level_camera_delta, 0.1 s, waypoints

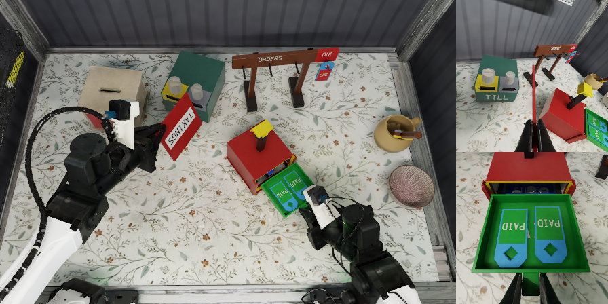R 202 844 211, -44 62 65, 83 -1 56, 16. L -140 674 342, 56 29 78, 82 -33 -46, 4. Camera 928, 1 92 40, 100 -1 0

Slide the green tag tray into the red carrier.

R493498511500499500484 L500500500500500500496
